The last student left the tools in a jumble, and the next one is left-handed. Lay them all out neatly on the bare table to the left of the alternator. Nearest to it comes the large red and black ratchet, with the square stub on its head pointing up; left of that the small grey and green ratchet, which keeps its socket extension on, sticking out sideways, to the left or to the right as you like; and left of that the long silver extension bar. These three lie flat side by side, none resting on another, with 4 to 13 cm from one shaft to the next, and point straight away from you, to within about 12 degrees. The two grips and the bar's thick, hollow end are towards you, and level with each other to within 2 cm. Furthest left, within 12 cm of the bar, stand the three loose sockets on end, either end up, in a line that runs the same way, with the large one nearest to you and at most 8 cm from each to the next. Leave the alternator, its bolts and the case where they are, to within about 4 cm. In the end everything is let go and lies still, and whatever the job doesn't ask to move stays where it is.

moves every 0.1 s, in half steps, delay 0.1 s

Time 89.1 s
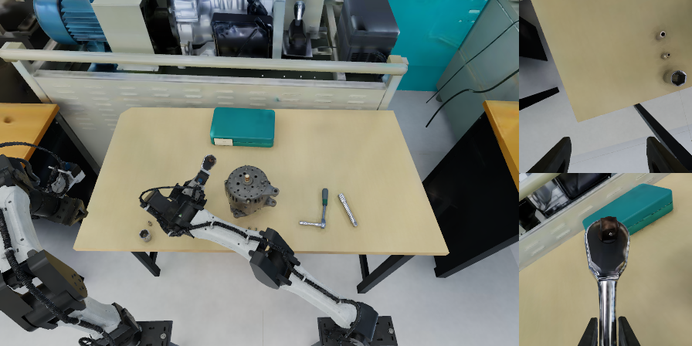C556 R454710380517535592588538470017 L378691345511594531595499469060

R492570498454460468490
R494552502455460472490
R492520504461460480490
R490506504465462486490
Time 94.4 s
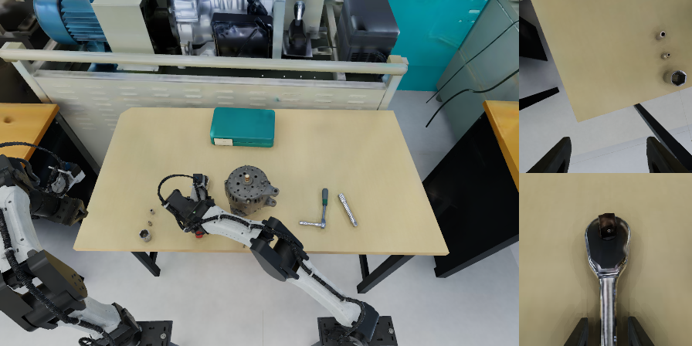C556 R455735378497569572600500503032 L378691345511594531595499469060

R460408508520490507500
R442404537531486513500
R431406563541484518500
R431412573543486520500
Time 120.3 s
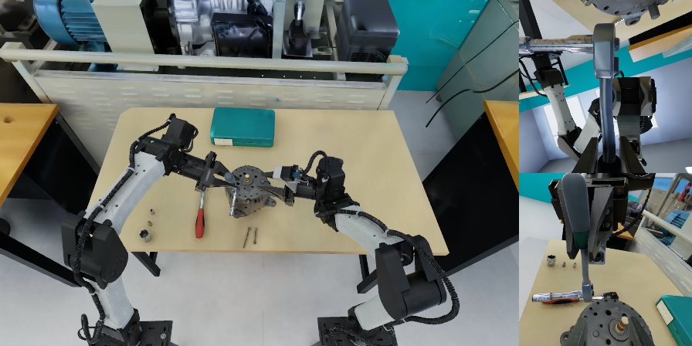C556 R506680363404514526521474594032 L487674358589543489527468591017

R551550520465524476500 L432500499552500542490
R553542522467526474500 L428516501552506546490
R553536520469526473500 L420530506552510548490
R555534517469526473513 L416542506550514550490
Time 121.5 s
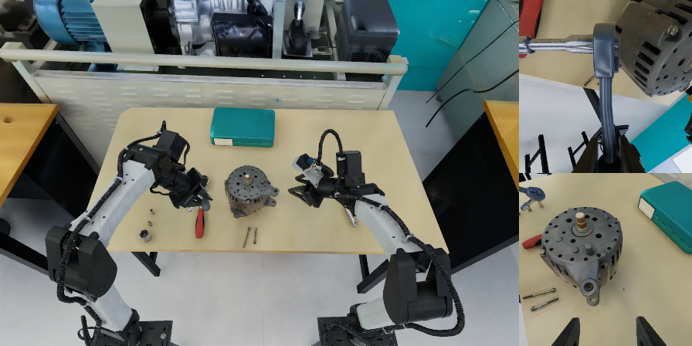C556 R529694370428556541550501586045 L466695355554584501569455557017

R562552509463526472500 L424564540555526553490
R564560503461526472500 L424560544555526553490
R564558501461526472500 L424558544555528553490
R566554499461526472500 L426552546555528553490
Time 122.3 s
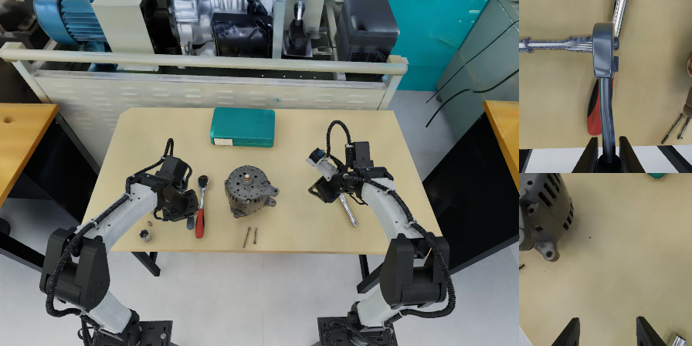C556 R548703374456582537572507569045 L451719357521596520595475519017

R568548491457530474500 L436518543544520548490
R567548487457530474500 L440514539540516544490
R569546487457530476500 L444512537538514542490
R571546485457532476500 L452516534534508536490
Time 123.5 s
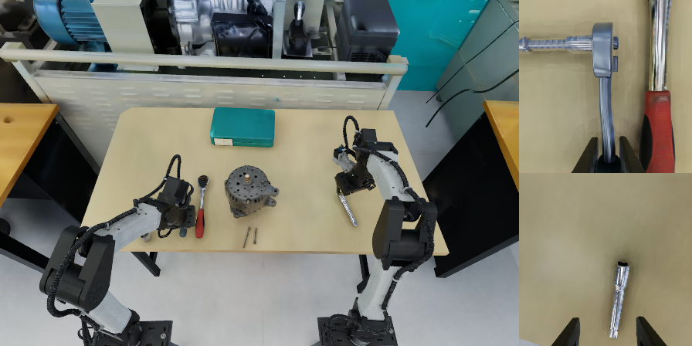C556 R574715377492599512593503536045 L444733360508593536600490502017

R525540473475512489500 L469514517511496520490
R523538475477510489500 L467516516511496522490
R521538477480510491500 L467516516509496522490
R521540477480508491500 L467516516509496522490
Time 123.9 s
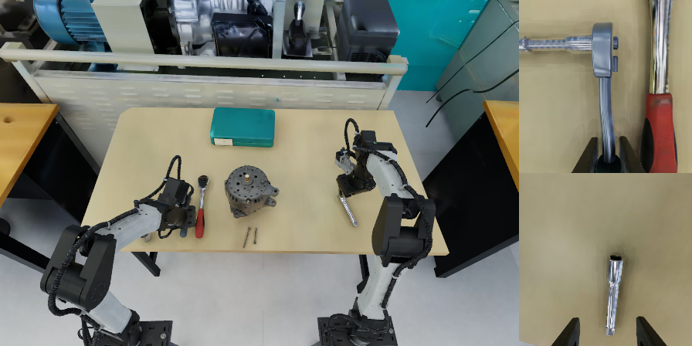C556 R576718376495599509594501534045 L444733360508593537600490502017

R521542477480508491500 L467514514509496520490
R519544477480508491500 L467512516511496520490
R517540477480508493500 L469512513511496520490
R513536477482508495500 L467512512509496520490
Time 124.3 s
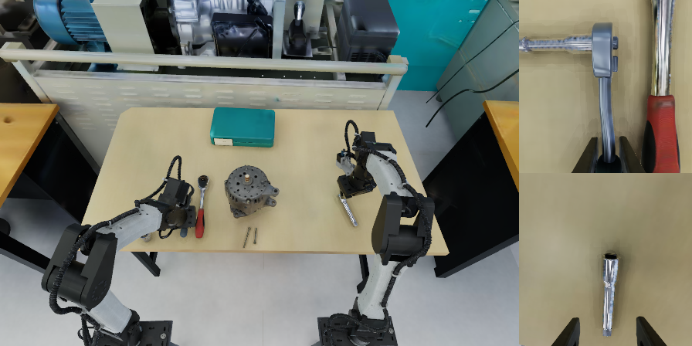C556 R577720376497600507595500532045 L444734361508593537600491502017

R513532479482506495500 L469510511507494518490
R511528479484506495500 L474506509507494516490
R511528479484506495500 L480504507505494512490
R511528479484506495500 L484500503502496508490
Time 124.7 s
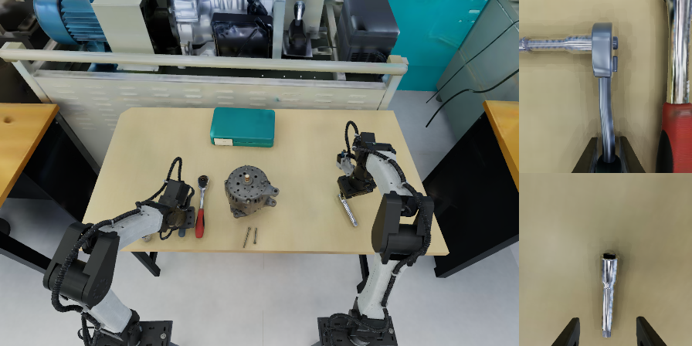C556 R578721375498600506595500531045 L441736362501592540600497503017

R509524480486504497500 L492498504
R505514482488502497500 L496496502
R503504484492502498500
R499500488494500500500
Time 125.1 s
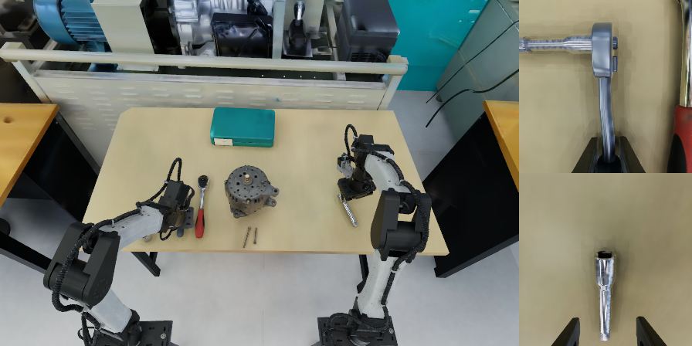C556 R579724374500600501596500529045 L440736362499592540600500503017

R500500492
R498500496
hold
hold
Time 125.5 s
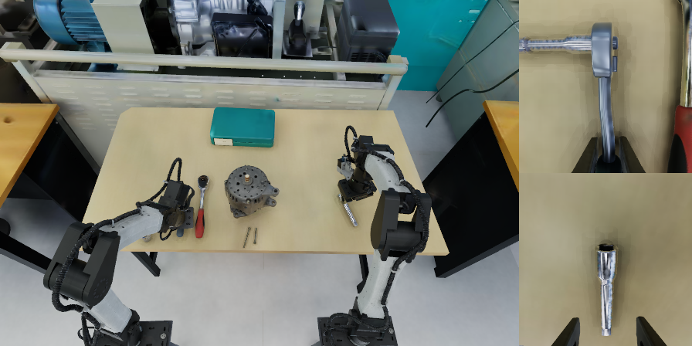C556 R579724373500600499596500529045 L440736362499592540600500503017

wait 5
R498516504502500500495 L502500500
R498534506502502500495 L502502502
R498552508
R496564510
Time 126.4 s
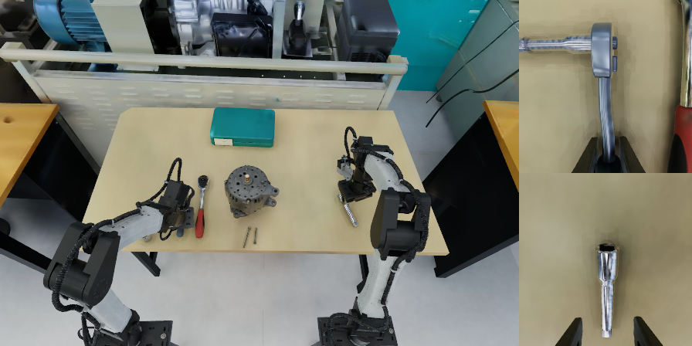C556 R579727372500600497596501529041 L440736362499592540600500503017

R497560514 L502502500500500500516
R497552518508502500500 L502502500500500500516
R497532520510502500500 L502478496500500500513
R497520518508502498500 L501460488
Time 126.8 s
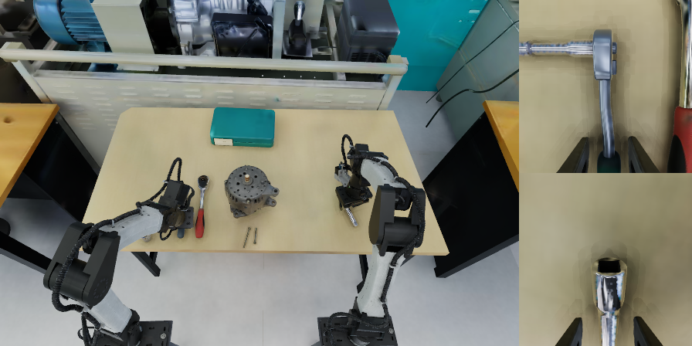C556 R579735372500600496596501529041 L440736362499591541600499503031

R497512514508502498500 L501458488
R496510510506502500500 L501448484
R496508510 L501452480
R494508508 L499458474
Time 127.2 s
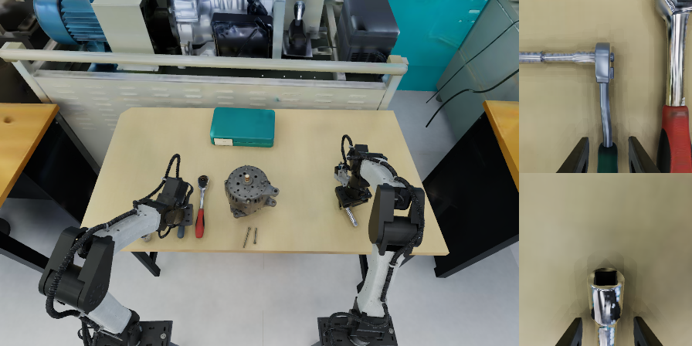C556 R579735373500600498596501529041 L440730363500591542600499503031

R496508506 L499464474
R498506502 L499468476
L501472478
L501472478
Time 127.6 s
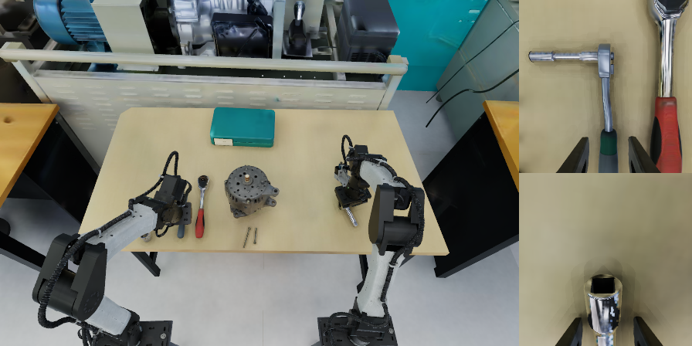C556 R579736374500600499596500528041 L440726361500591542600499503031

L501470480
L499470480
L501474484
L499480484
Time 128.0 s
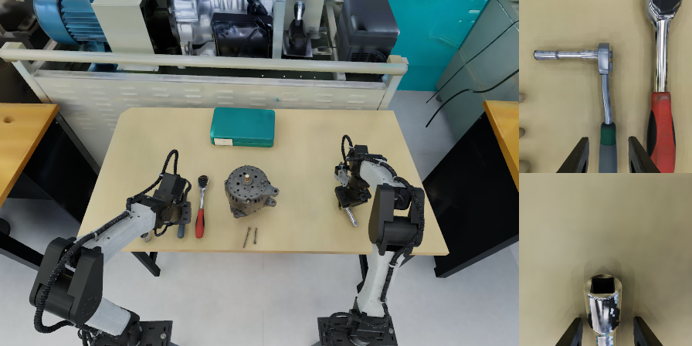C556 R579736374500600499596500527041 L440723360500591541600499503031

L499486484
L499486486
L499486486
L501486488
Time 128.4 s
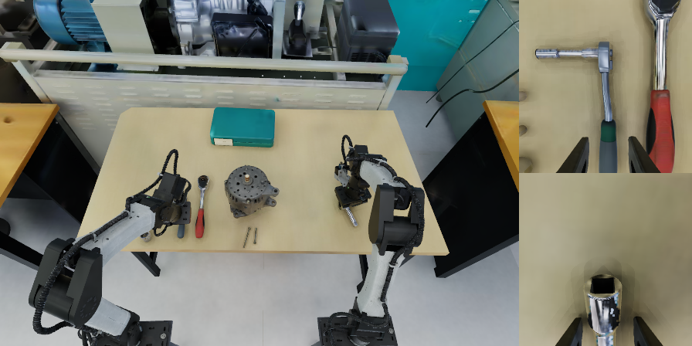C556 R579736374500600499596500527041 L440723360499591541600500502031

L502488490
L500492494
L498498496
hold
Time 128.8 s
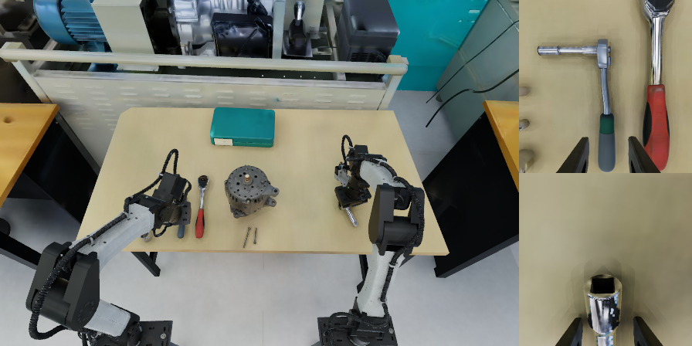C556 R579736374500600499596500527041 L440721358499592540600500503031

hold
hold
hold
R500500498500500500460 L504496502498498494515
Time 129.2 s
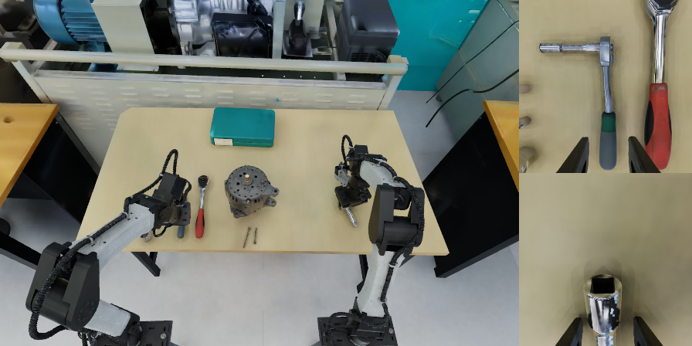C556 R579736374500600499596500527041 L440721358499592540600500504031

R500500498500500500460 L508492502496496490515
R498476498500500500481 L512486501491494482507
R498450498500500500481 L516488497487492477500
R492422502502496502481 L520490493483492473500
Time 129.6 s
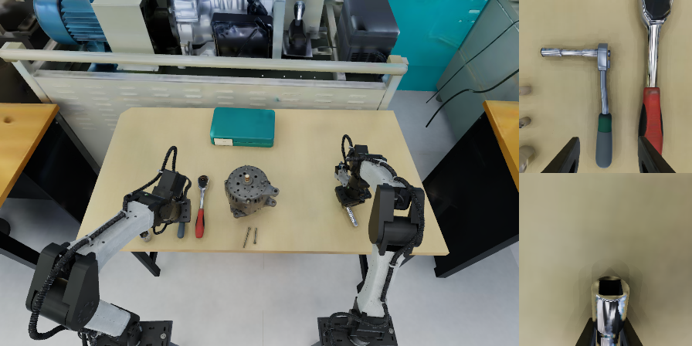C556 R579736374501600500596499527019 L442718360502592540600495506046

R484394507506494504490 L518496489479490471500
R481386515510494506490 L515502487477492475500
R457390524525486513490 L517504487475490473500
R435394531533478520490 L521506485471490471500
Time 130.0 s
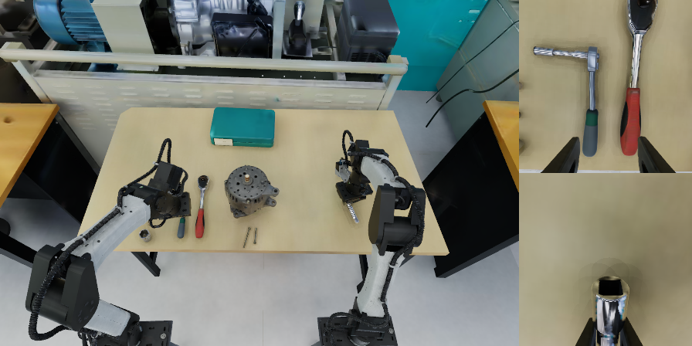C556 R578729376500600500596500528019 L444712360510592537598485511046

R418398538541470524490 L521508487468488467500
R410406544547466528490 L523508485466488466500
R408412546551464528490 L525506483466488466500
R410414550553462530490 L527504483466488464500
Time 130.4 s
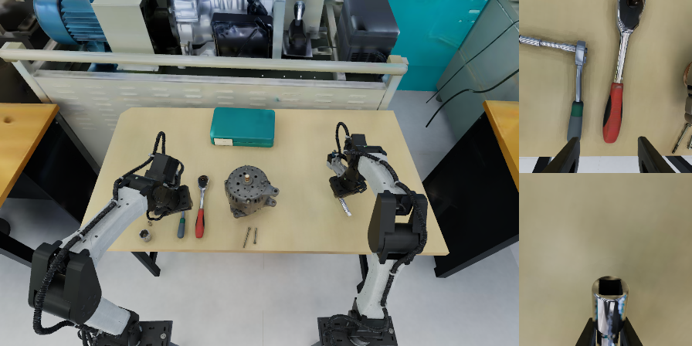C556 R567722378489599513592505540019 L447709360520593530595473519046

R409406556557462529490 L527502485466488464500
R409400558561460529490 L527502487464488464500
R407394556563460529490 L527500487464488464500
R406390554564458531490 L529498487464488462500
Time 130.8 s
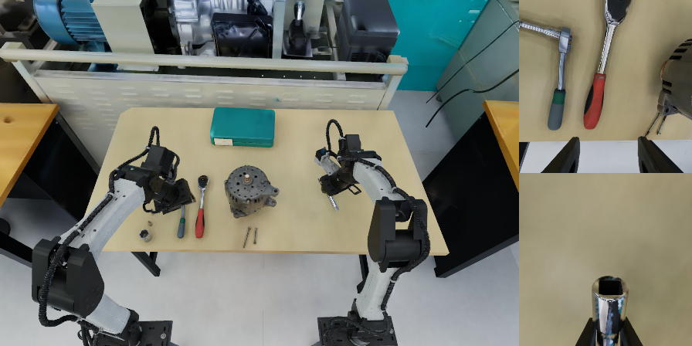C556 R557719382477594525585508552019 L449705360531592524589463527046

R406386554564458531490 L529496485464488462500
R406382554566458531490 L531496487464488462500
R406380552568456531490 L531494489464488462500
R406376550568456533490 L532494491464488462500
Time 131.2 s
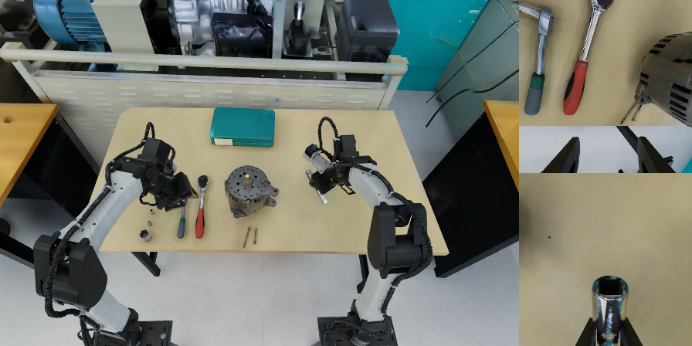C556 R547715386462585536575507566019 L453701360543589517581454536046

R408372550570456533490 L530492491464486462500
R430380543559466527490 L522502491471490469500
R432378541561464527490 L522500491471490469500
R428374539563462529490 L524496493468490465500
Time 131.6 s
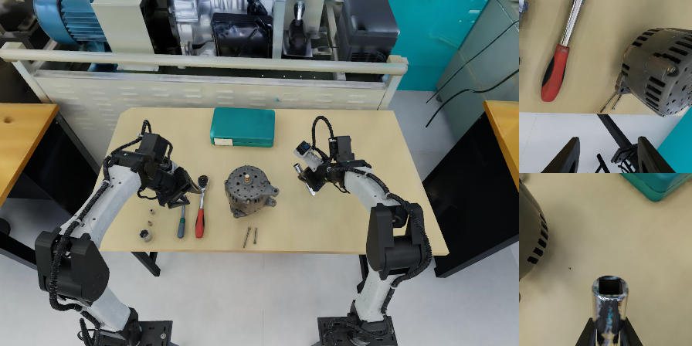C556 R537710391446572543564502577019 L456696360554583512571447546046

R420372538568458531490 L526490497466490462500
R413368532570456533490 L526486499464490462500
R411366526572454535490 L526484497464490460500
R413362514570454537490 L524482497464488460500
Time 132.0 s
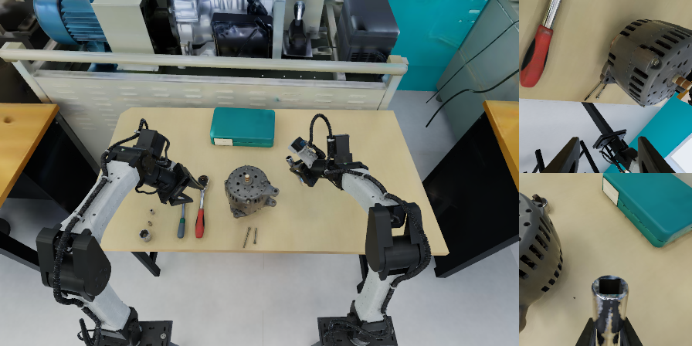C556 R528703394432557547553493584019 L459692361564576508561443555046

R412356502570456537490 L524480497462488460500
R415354486566458535490 L522482499464490460500
R418350470562460535490 L520484501464490462500
R441364475551470528490 L514494497471494469500
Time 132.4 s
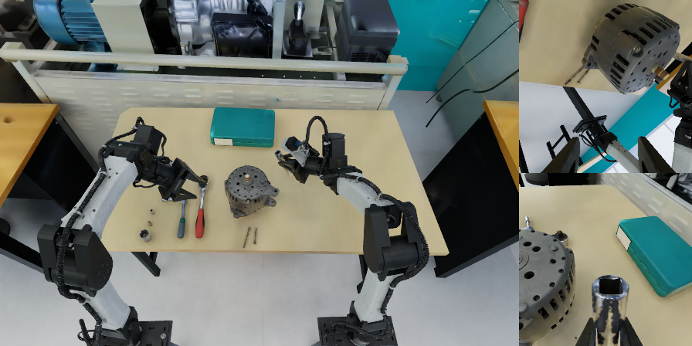C556 R517696393419538544541483590019 L462687361573568505550441564046

R453360474547474526490 L512496499473494473500
R452350464549474528490 L512494501475494473500
R460358466545478524490 L508498502477496477500
R452352452547474526490 L508498504475496475500
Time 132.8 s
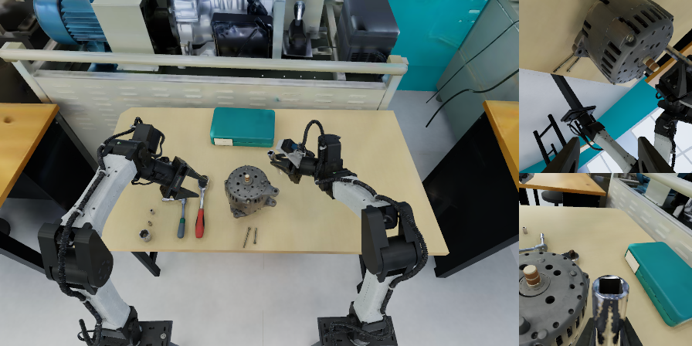C556 R512691390413529540536480591019 L463684361578563503544442568046

R464362462545480522490 L506502504477496477500
R458356452547476526490 L508498504475496475500
R468366459543480522490 L506502504477496477500
R457364446545478524490 L506498506477496475500
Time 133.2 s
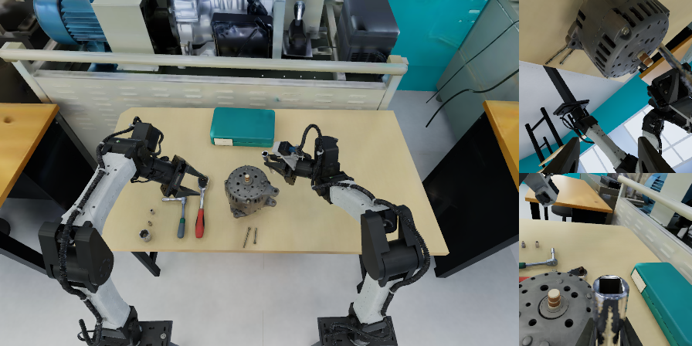C556 R507686386409521536531476592019 L464682362581559502540443572046

R449364432547476526490 L506494506475496473500
R457372442545478524490 L506498506477496475500
R453368436547478526490 L506494506475496473500
R461380444541480524490 L506500504477496477500
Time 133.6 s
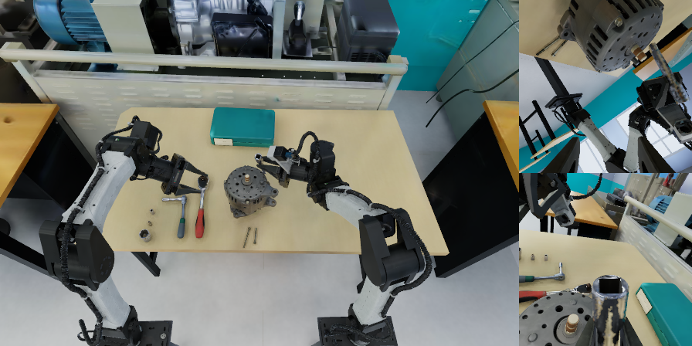C556 R501681381406513532528471592019 L465680362584554501535444575046

R451390430541478526490 L508496508475496475500
R446392426545478530490 L508492510475494473500
R442396423548480532490 L511488512473494469500
R453398434545482530490 L508492510475496471500
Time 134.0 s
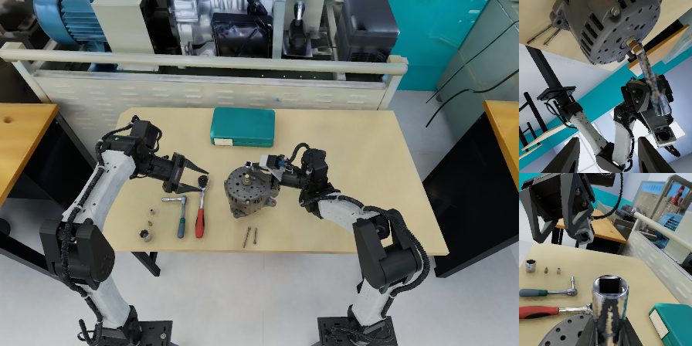C556 R493680372403505525522468592019 L466678362587549500530446579046

R457406444543486528490 L515498511479496475500
R456412448541488528490 L519504513481498477500
R462426458539492526490 L523508511483498479500
R475444471531496523490 L523512511485500481500
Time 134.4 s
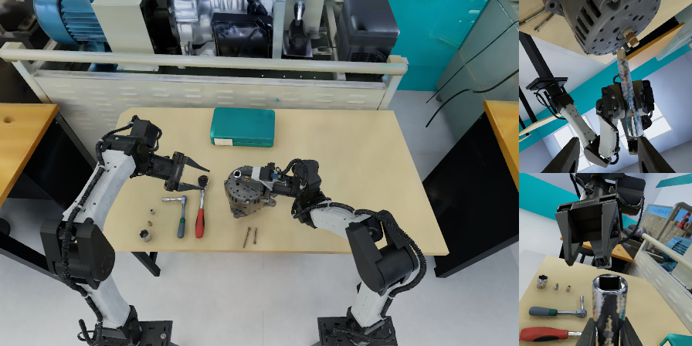C556 R486677364402497517517462591019 L467676362589545500526449582046

R483450483527500521490 L522516507485500481500
R487446487525502521490 L524516503487502483500
R487442489525502519490 L522516501487502483500
R487442489525502519490 L520510501489504482500
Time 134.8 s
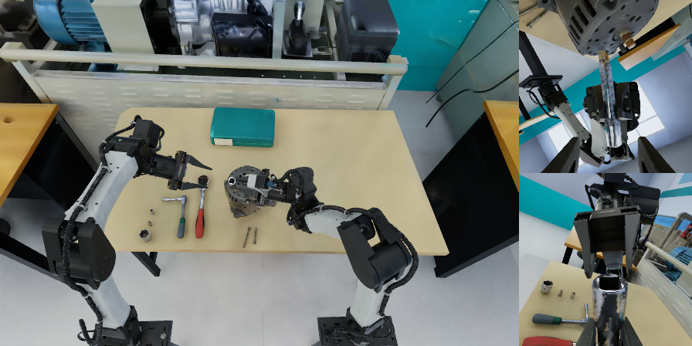C556 R483679361401493514516460590019 L469677364590543501523451584046

R489446488523502519490 L518508499491504482500
R489450488521502519490 L518508497491504482500
R492450492521504517490 L516510497491504484500
R496444496521504515490 L514508495491504484500
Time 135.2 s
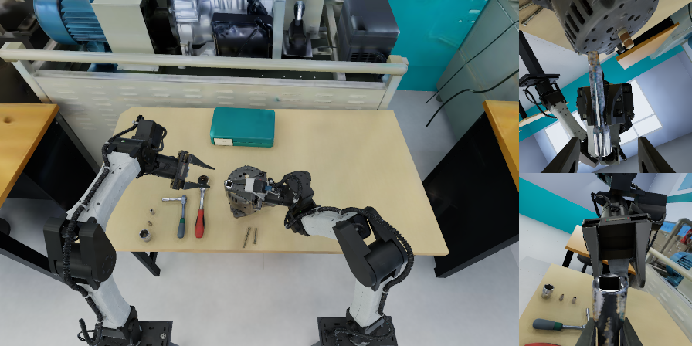C556 R481680359401491513515459590019 L471678364591542501521452585046

R500442500521504515490 L512504495493506484500
R500442500521504515490 L510506494493506486500
R500442500521504515490 L510506494493506486500
R500442502519504515490 L510506494493506486500
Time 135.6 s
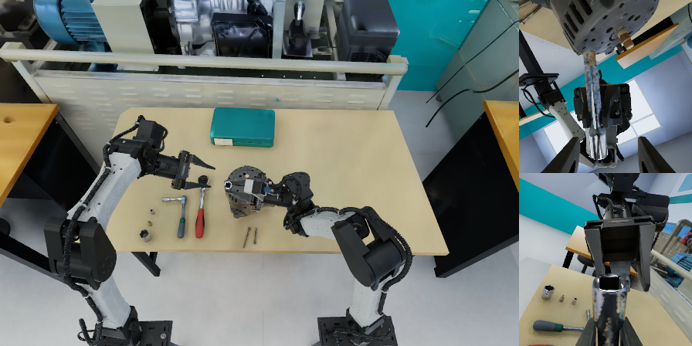C556 R481679359401489513516458589019 L471677364591541500521452585046

R500446500519504513490 L508508494493506488500
R500454500515502511490 L506506496496504490500
R500462500512502507490 L504506500496502494500
R500468502508502506490 L502510502
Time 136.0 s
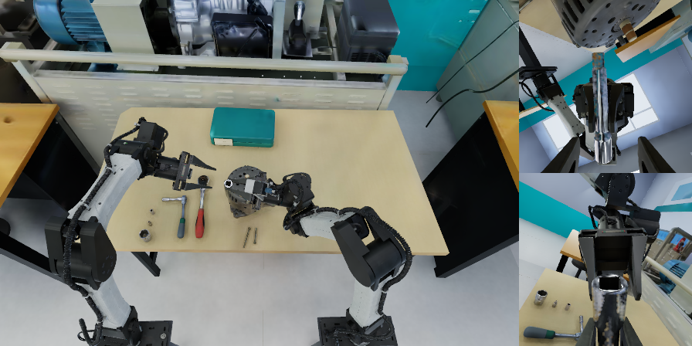C556 R481675359402485514519454587019 L472677363593536498520453586046

R500476502506500504490 L502508504
R500482500 L500506502
R502488498 L500504502
R502492498
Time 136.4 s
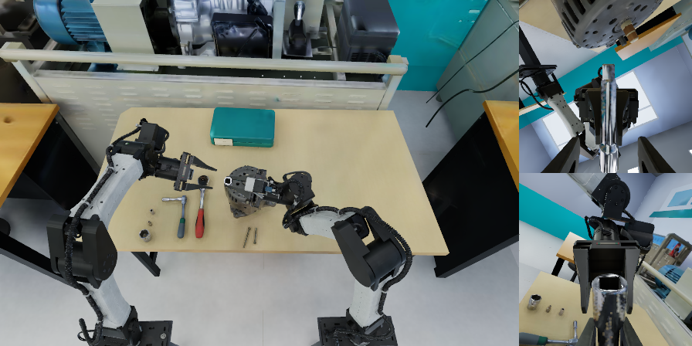C556 R480673359402483514520452585019 L472678364593535498520454586046

R502494496
R502494496
R502494498
R502496498
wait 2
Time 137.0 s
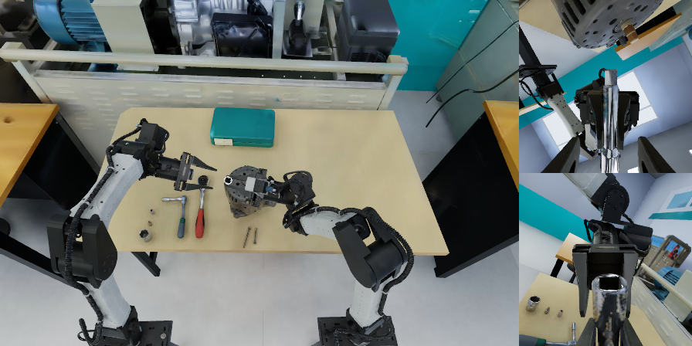C556 R481672359402482513520452585019 L472678364593535497520454586046

R500504500
R500504500
R500504500
R500504500
R500504500
R500504498
R500504498 L518508501
R498504500 L534514502
L534516502
L530510507
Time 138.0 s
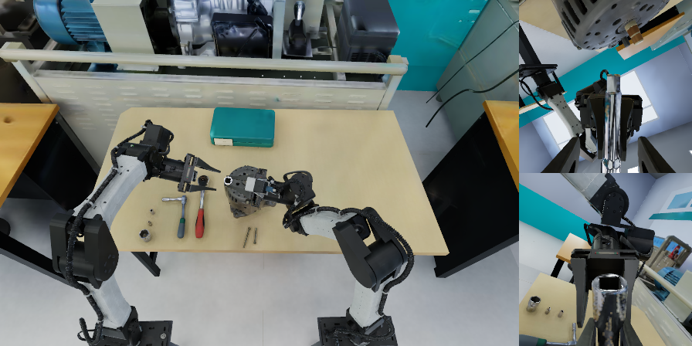C556 R480672359402483513520452585019 L477681363593535495522455587046

L523504511506496500500
L521504511506496502500
L512500507506496502500
L510496508506496502500
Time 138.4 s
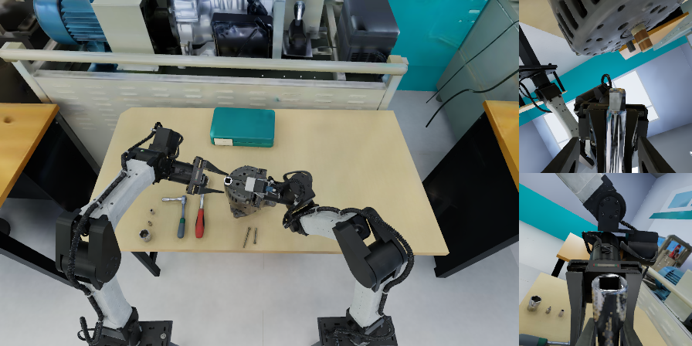C556 R480672359402483513520452585019 L481683363593535495522455587046

L508498508504496502500
L512498505504496502500
L510496504
L510498504
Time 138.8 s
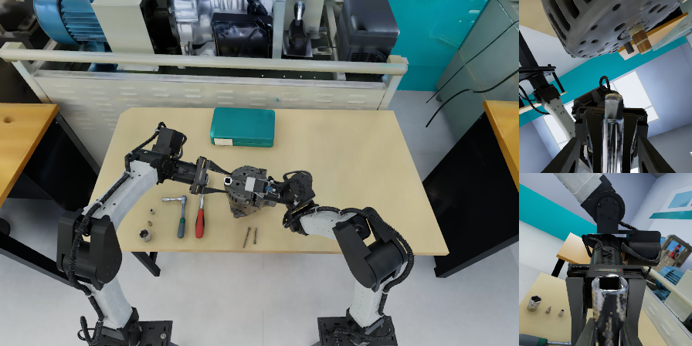C556 R480672359402483513520452585019 L482683364593535495521455587046

L510498506506496500500
L506496504506496500500
L502494504506498502500
L498488506508498502500
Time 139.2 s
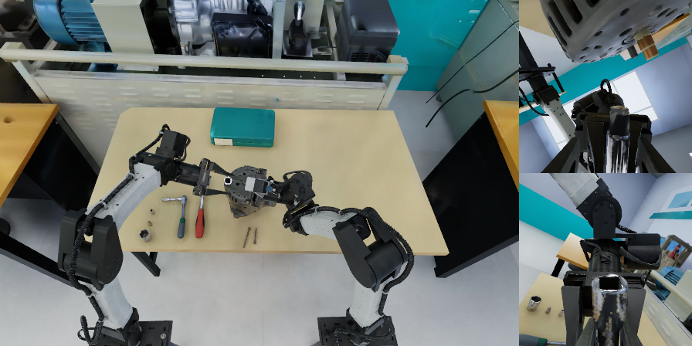C556 R480672359402483513520452585019 L484685363593535495521456587046

L498486506508498502500
L498486506508498502500
L498486506506498502500
L498484504506498500500
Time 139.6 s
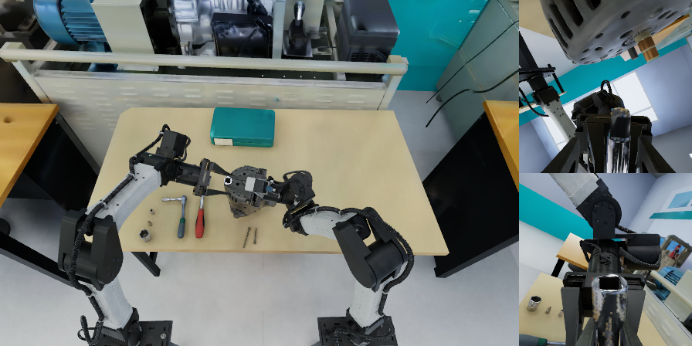C556 R480672359402483513520452585019 L484685364593536496521456587046

L498484504506498500460
L500484502506498500460
L498484502506500500477
L500486498504500498484
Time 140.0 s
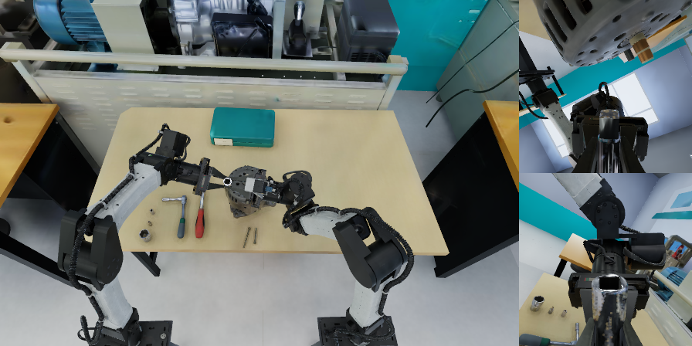C556 R480672358402483512518452586019 L484685364593536497521455587017

L500486498504500498484
L500488498502500498484
L500488498
L500488498
L500488498
L500490498
R502502504 L500492498
R502504504 L500492498
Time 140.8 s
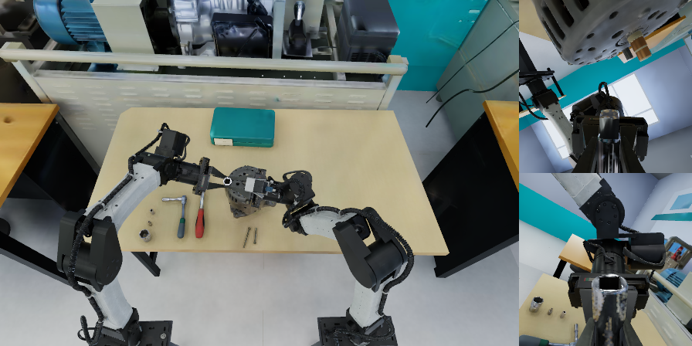C556 R480672358402483511518451585019 L484684364593537497520454586017

R500504504 L500494498
R500504502 L500494498
R500504502 L500494498
R502504504 L500494498
R502504504 L500494498
R502504504 L500494498
R500504502 L500494498
R500504502 L500494498
R500504502 L500494498
R502504504 L502496498
R502504504 L502496498
R500504502 L502496498
R500504502 L500496498
R500504502 L502496498
R500504502 L502496498
R500506500 L502496498
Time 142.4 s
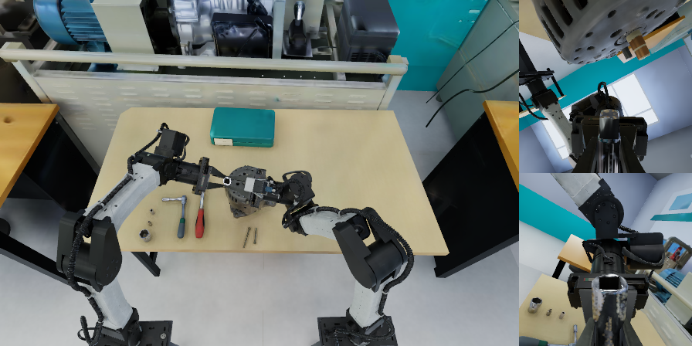C556 R480671358402482512519451585019 L484684364593537498520454586017

R500506500 L502496498
R500506500
R500506500
R500506500498500498519
R500506500498500498519
R500506498498500498516
R497508486500492498500 L498510504
